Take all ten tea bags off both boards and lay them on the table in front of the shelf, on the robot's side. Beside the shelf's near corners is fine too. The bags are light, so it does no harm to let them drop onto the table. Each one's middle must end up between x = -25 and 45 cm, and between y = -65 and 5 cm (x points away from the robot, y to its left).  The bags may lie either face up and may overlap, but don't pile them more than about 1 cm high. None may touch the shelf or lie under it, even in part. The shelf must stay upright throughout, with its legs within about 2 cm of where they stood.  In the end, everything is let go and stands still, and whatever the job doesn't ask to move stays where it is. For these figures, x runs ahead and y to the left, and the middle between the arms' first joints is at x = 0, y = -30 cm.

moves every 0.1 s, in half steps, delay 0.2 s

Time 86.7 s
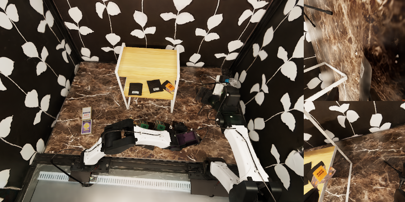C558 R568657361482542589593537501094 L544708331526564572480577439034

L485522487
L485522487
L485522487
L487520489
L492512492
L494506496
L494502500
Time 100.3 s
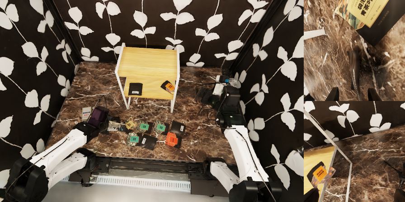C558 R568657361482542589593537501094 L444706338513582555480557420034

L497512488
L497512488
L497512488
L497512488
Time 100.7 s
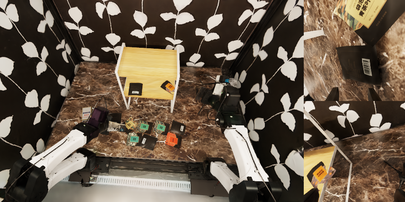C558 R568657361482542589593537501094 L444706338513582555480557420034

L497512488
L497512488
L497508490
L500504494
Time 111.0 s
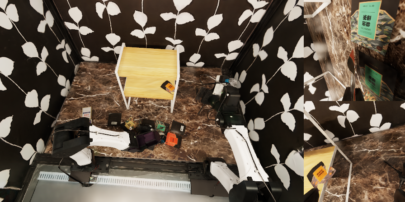C558 R568657361482542589593537501094 L496707330518565574483576438002

L489514489500500500522
L487514489
L483514491
L481516491498498506500
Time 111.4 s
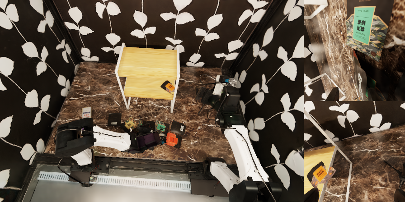C558 R568657361482542589593537501094 L497709329520564574485577438034

L481516491498498506500
L481516491498498506500
L481516491498500506500
L481516491498500506500
L481516491498500508500
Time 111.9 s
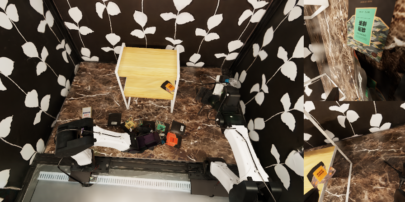C558 R568657361482542589593537501094 L498708329520564574486577438034

L481516491498500508500
L479516491498500508500
L479516491498500508500
L479516491498500508500
L479516491498500508500
L479516491498500508500
L483514491498500506500
L488508493
L492504496
L494502498
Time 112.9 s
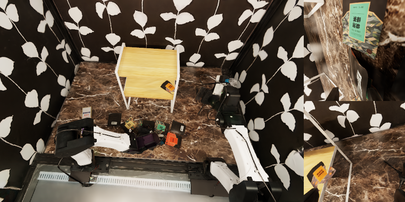C558 R568657361482542589593537501094 L496710329519565574484576437034

L494502498
L494502498
L494502498
L494502498
L496502498
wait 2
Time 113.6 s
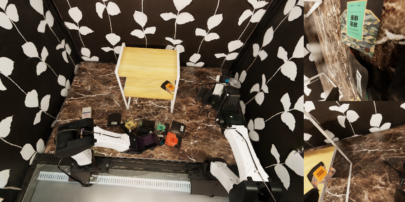C558 R568657361482542589593537501094 L496710328519565574484576437034

hold
L498492494
L497486490
L497470482502500500512
L497452478502498498512
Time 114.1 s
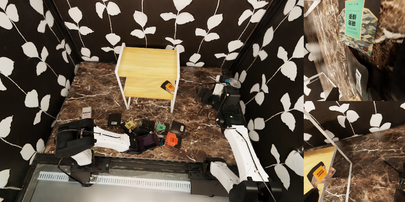C558 R568657361482542589593537501094 L495711328518566573483575437034

L507428486506498496517
L518410497508498494511
L537398524514502493515
L551394543516506495510
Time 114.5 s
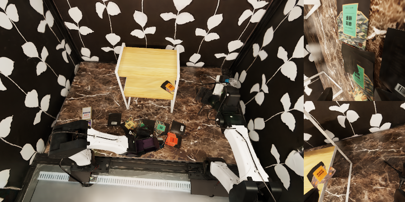C558 R568657361482542589593537501094 L495706324519567572481575436053

L568390566520510497515
L579388581522512499510
L583392589522512499513
L589402589522514501509
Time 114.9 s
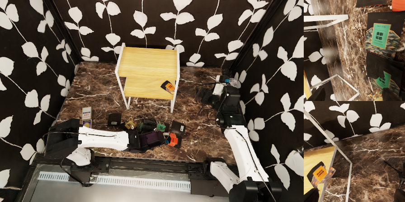C558 R568657361482542589593537501094 L504692328525561575483579441072

L580422589518510501509
L572434590516506499505
L552460591512500499500
L539478590508496500500
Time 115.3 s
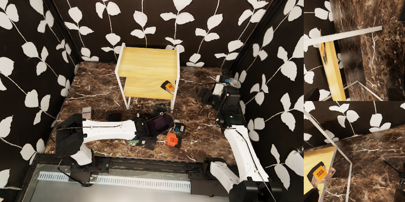C558 R568657361482542589593537501094 L517678343527554580482584449086

L527496583506496498500
L523502579504496496500
L520504573504498494500
L524502573506498494500
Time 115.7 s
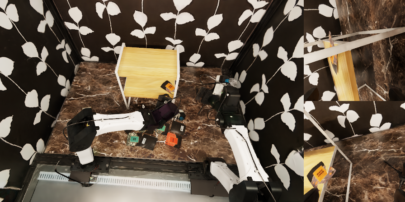C558 R568657361482542589593537501094 L520678354523553581482585450086

L524500573506498492500
L525502575506498492500
L522500571506498492500
L522498565506500492500
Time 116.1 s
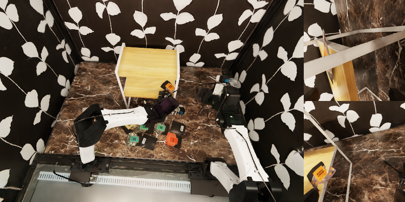C558 R568657361482542589593537501094 L521683363520554582483584449086

L521492551506500492500
L521488543506502494500
L518484531506502494500
L516482525506502494500
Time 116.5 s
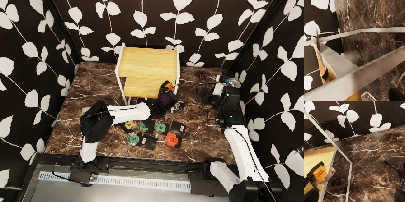C558 R568657361482542589593537501094 L521686370518554582484584448086

L513482521506502494500
L513482521506502494500
L513482521506502494500
L511482521506502494500
L511482521506500494500
L509484517506500494500
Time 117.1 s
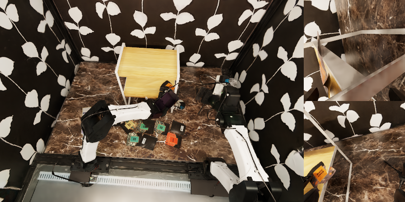C558 R568657361482542589593537501094 L522686371519554582484584448086

L509488513504500496500
L509490513
L507492512
L507492512
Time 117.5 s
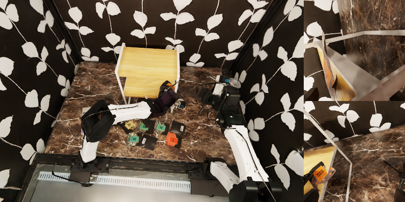C558 R568657361482542589593537501094 L523685372520553583485585449086

L507492512
L507492512
L507492512
L507492512
L507490512
L505492510
L502494508
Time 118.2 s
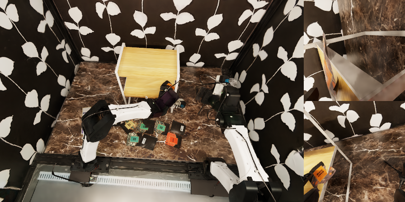C558 R568657361482542589593537501094 L523685373520553583486585449086

L502496506
L502496504
L502496504
L502496504
L502496504
L502496504
L502504504
L500512504
L500526504
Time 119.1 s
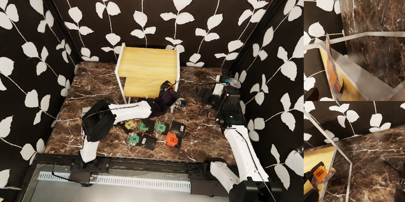C558 R568657361482542589593537501094 L524684373520552583486585450086

L500538502
L498548498500502502496
L494556496498502502495
L492546494
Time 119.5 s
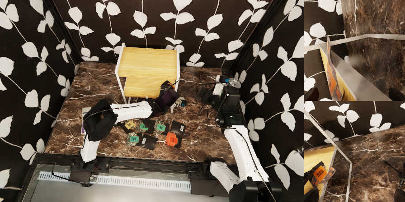C558 R568657361482542589593537501094 L525685375521550584488586451086

L492534494
L479532485496500506494
L471530478496500508494
L460528466494500508490
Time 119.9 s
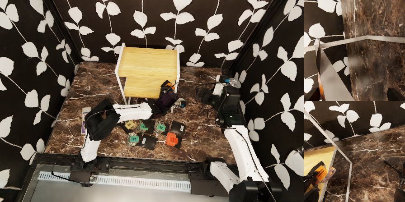C558 R568657361482542589593537501094 L525688375522548585490588453081

L449528457491500513493
L445528451489502515490
L445528453489500515493
L447528451489500515490
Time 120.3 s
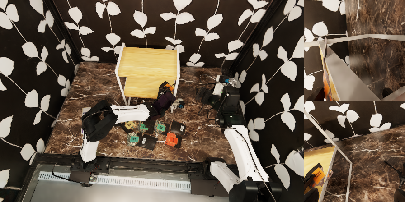C558 R568657361482542589593537501094 L522687374524546586493589455070

L451528449489500515493
L457526445489500513489
L460526442491500513492
L462524440489500513489
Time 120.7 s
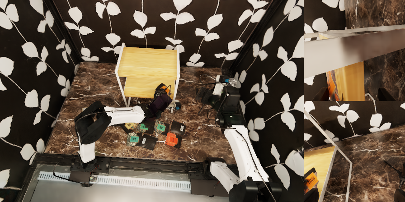C558 R568657361482542589593537501094 L517685370523546586492589455058

L462524440489500513493
L465518444489500513493
L465512450491500513500
L469502458491500513494
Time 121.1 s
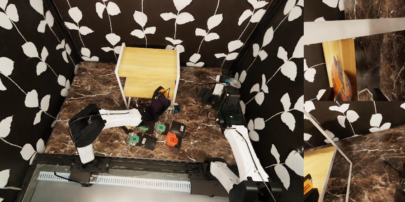C558 R568657361482542589593537501094 L515684365523546585492589454046

L472494466493498510495
L476486471496498508484
L481478479500498506487
L485474483504498504479
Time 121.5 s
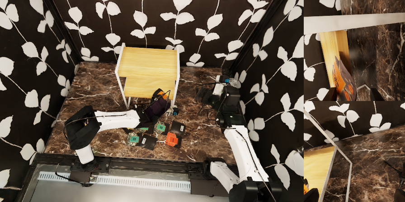C558 R568657361482542589593537501094 L513683362523549584489587453036

L487470487506498504485
L489466487510498501485
L491466487512500501492
L489466477516502501491
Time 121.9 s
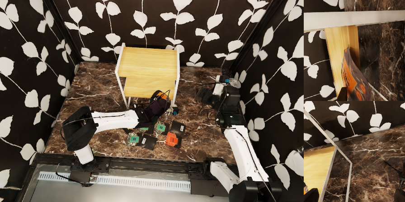C558 R568657361482542589593537501094 L512679361522546586490589455011

L486482465518506503495
L482490437514514505500
L481484417512522501500
L480480403506526502500
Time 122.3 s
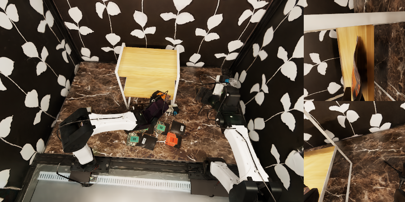C558 R568657361482542589593537501094 L512675359524539589491592462003

L482478397504530498498
L494506406494524500498
L503542414484520505498
L518594425471512514498
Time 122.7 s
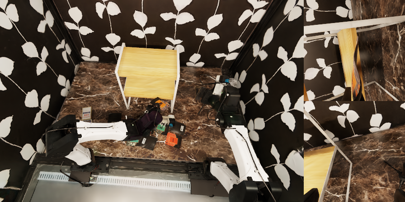C558 R568657361482542589593537501094 L510673345535536586485593467003

L518634429459506520498
L520658435453500525498
L520652439453498521498
L513622453465496512498
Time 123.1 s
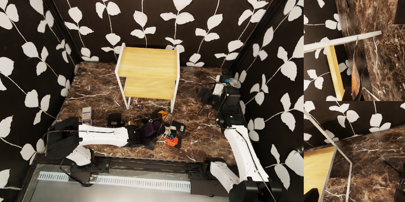C558 R568657361482542589593537501094 L514685335538548579477587458003

L502604466476496505498
L495576476486496501498
L495558482492498498498
L493536482496498496533
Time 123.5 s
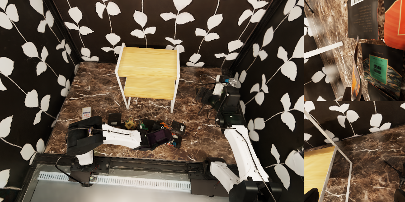C558 R568657361482542589593537501094 L517705330532564570469577444003

L493522482498500496533
L489504479498500498526
L484496475498500500505
L478476465498500500512
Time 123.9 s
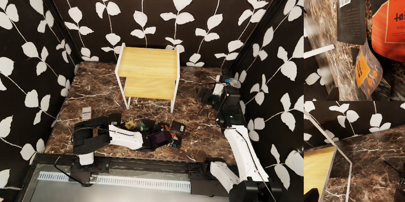C558 R568657361482542589593537501094 L517709329533564569471576443035

L469458458498498502510
L465434458498498502512
L464422464500496502507
L467416478502494504500
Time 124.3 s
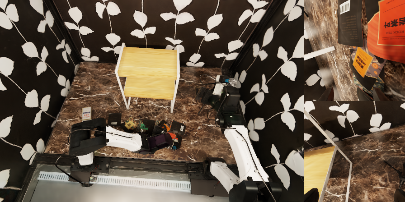C558 R568657361482542589593537501094 L517706325535565567470576442049

L471412488502494504500
L474426494502494506500
L472444496502494506500
L472468496502496508500
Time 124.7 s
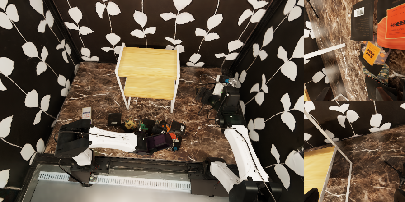C558 R568657361482542589593537501094 L517694321536565567472576442054

L472484494502496508500
L476486495502496504500
L482484495
L484482495
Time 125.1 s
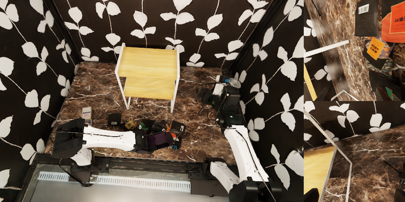C558 R568657361482542589593537501094 L515691321534566567470575441054

L486480495
L486480495
L486480495
L486480497
L486480497
L488482497
L488488497
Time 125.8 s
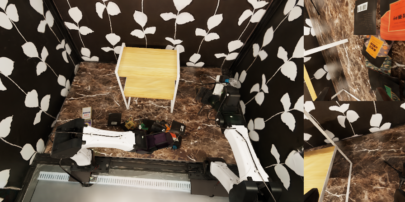C558 R568657361482542589593537501094 L515690321533566567470575441054

L490490497
L490490499
L490490499
L490490499
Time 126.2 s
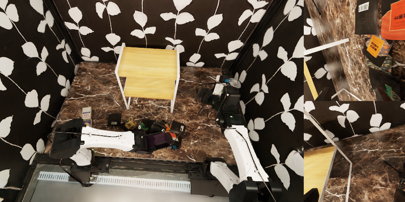C558 R568657361482542589593537501094 L514689321533566568471575441054

L490490499
L490490499
L492492498
L494496498
L494500498
L496502500
L496502500
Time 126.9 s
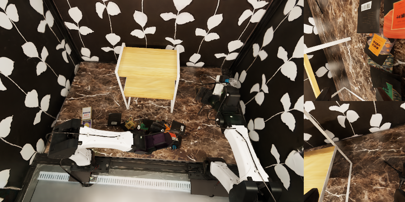C558 R568657361482542589593537501094 L514688321533565568472576442054

hold
hold
hold
hold
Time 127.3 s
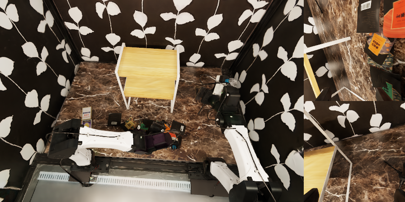C558 R568657361482542589593537501094 L514688321533565568472576442054

hold
L498502500
L498504500
L498504500
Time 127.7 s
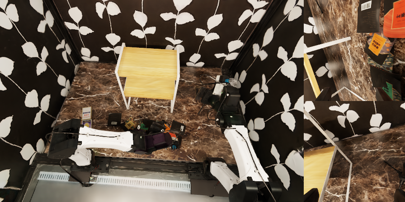C558 R568657361482542589593537501094 L514688321533565568472576442054

L498504500
L498504500
L498504500
L498504500
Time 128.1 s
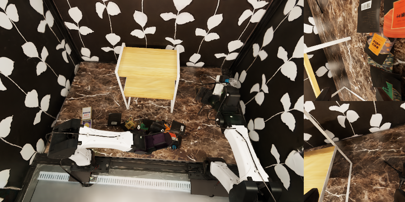C558 R568657361482542589593537501094 L514688321533565568472576442054

done
